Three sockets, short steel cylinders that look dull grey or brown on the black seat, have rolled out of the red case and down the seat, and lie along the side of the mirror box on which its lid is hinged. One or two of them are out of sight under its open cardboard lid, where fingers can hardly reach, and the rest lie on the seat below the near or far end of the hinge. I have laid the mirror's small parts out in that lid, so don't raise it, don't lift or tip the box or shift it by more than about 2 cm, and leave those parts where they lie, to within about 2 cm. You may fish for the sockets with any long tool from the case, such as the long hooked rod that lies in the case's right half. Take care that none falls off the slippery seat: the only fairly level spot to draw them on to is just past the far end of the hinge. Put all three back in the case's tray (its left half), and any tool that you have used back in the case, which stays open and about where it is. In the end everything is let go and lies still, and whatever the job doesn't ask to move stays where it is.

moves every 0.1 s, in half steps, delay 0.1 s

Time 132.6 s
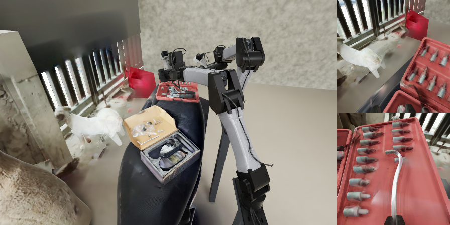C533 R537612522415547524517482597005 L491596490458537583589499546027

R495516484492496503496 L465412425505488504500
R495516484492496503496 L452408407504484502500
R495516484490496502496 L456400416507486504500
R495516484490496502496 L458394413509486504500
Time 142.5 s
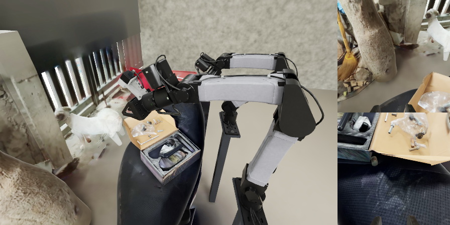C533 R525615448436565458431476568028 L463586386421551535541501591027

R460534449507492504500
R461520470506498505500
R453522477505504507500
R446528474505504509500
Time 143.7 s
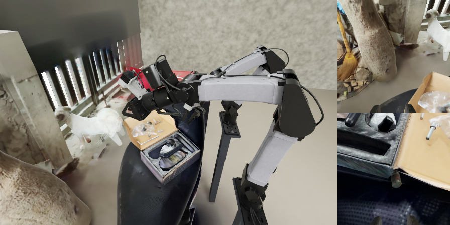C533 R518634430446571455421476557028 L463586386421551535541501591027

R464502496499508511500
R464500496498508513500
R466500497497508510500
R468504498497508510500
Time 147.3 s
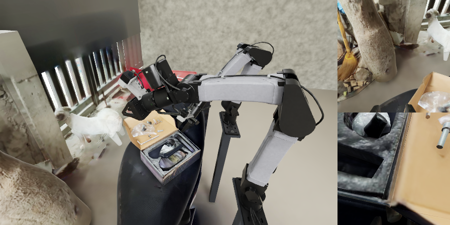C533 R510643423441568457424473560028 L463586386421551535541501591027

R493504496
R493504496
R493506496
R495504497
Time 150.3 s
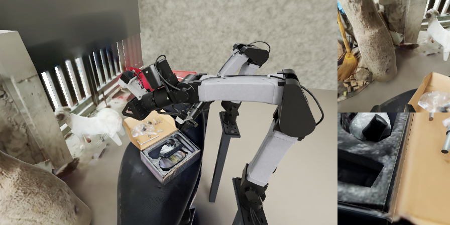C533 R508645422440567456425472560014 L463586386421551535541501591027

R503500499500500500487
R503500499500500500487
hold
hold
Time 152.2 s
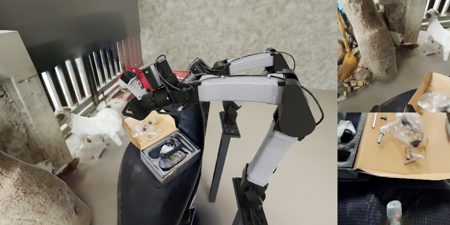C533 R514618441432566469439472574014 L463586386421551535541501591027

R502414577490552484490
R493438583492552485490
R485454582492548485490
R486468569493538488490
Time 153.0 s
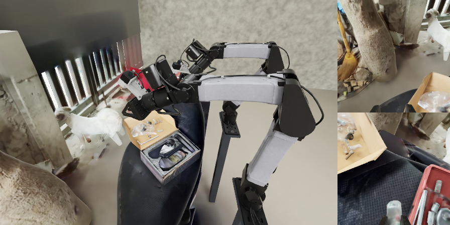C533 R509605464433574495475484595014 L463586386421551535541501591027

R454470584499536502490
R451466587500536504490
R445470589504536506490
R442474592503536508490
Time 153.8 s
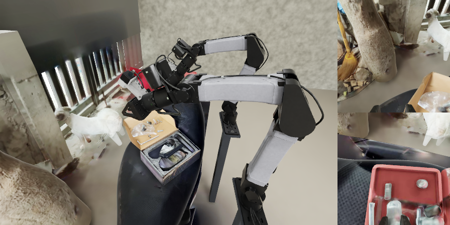C533 R498611486442580513506489599014 L463586386421551535541501591027

R465514534505510512490
R474520525505506509490
R477524520504504506490
R480520519505504507490
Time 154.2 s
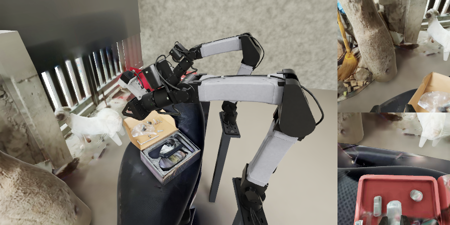C533 R495615490441579516510488599014 L463586386421551535541501591027

R480506517505504507490
R484504514505502507490
R484502514505502509490
R486508511504502506490
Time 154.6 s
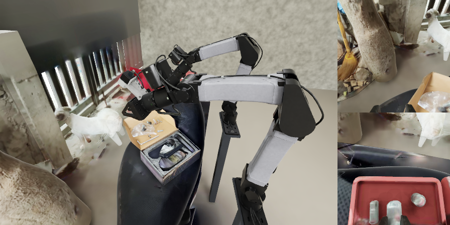C533 R494618490440578517511487599014 L463586386421551535541501591027

R488510512
R488508512502502505490
R488506512504502506490
R488502510504500506490
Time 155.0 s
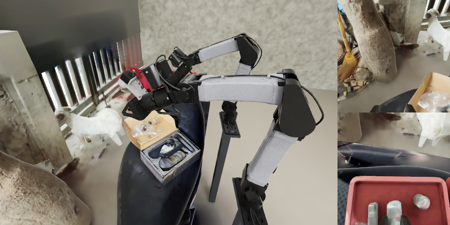C533 R493621490440578517511487599014 L463586386421551535541501591027

R488496512504500506490
R488492512
R488492510
R491494509
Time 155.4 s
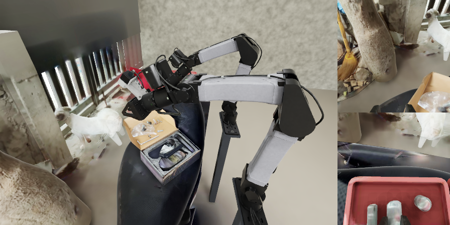C533 R493622491439578517511487599014 L463586386421551535541501591027

R491494509
R491494509
R491494509
R491494509
R491494509
R494494508
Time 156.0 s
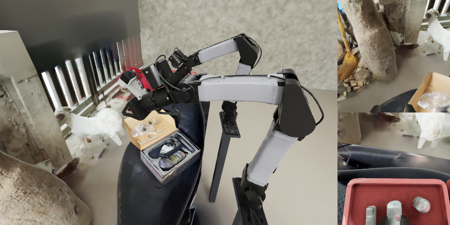C533 R493622491439577518512487598014 L463586386421551535541501591027

R495494506
R496494505
R494494504
R494494504
R496494505
R496494505
R496494503
R495494502
R495494502
R495494502
R495494502
R495494502
R495494502
R496494503
R496496503500500500514
R496494503500500500513
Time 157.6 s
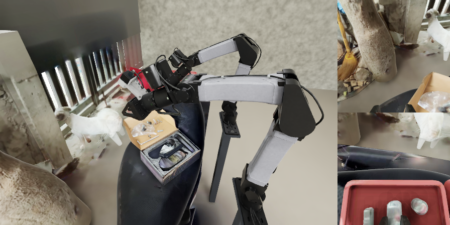C533 R492622492439577518512487598014 L463586386421551535541501591027

R496494503500500500511
R496492503
R496490503
R497492501
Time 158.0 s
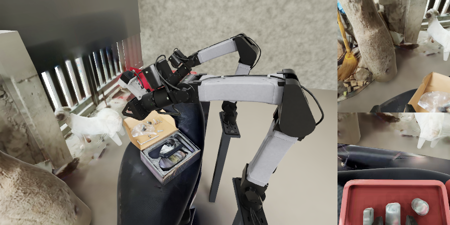C533 R492622492439577518512487598025 L463586386421551535541501591027

R503466499
R506442496
R517414493
R531400486
R561388476
R585384468
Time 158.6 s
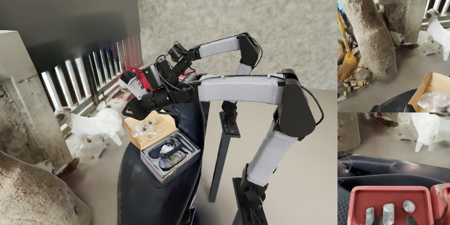C533 R492611492437575519512486598025 L463586386421551535541501591027

R606386461498500495500
R615390456497498492500
R590432462495498488500
R560472469493496488500
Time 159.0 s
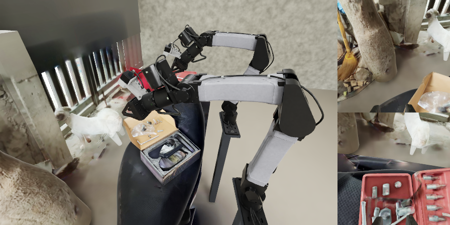C533 R503591490435572523515483597025 L463586385421551535541501591027

R537506474491494487500
R527512477492494489500
R520504483494496495500
R515502483495496496500
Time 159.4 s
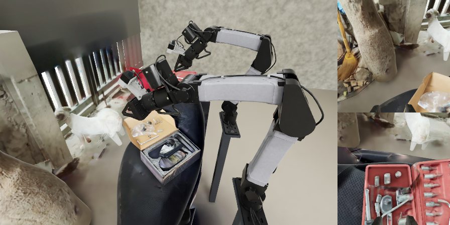C533 R507590488438575522514484598025 L463586385421551535541501591027

R515500483495496497500
R515500483495496497500
R515500483495496497500
R514500485495496497500
R514500485495496497500
R513498486
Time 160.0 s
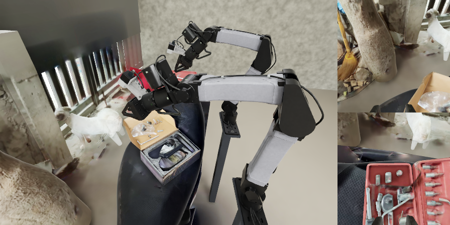C533 R508590488438576521514485598025 L463586385421551535541501591027

R511496487
R511496487
R510496489
R510494489
R510494489
R510494489
R510494489
R510494489
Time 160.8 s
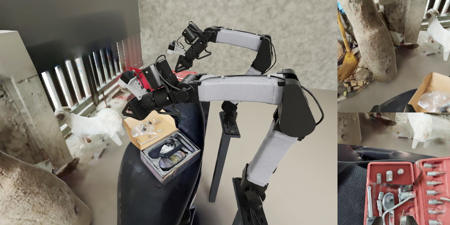C533 R508590487439576520514485598025 L463586385421551534541501591027

R509494491
R505492494
R504494497
R501494498
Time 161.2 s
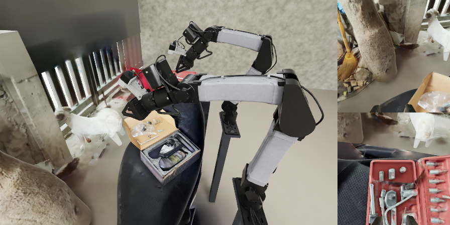C533 R509590486439577519513486598025 L463586385421551534541501591027

R501494498
R501494498
R500494500
R500494500
R500494500
R500494500
R500494500
R500494500
R500494500
R500494500
R500496500
hold
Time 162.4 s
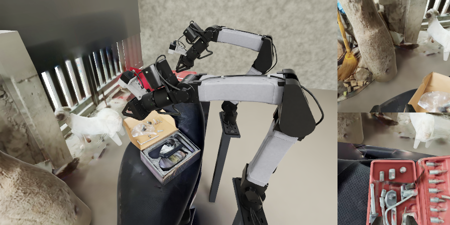C533 R509590486438577519512486598025 L463586385421551534541501591027

done
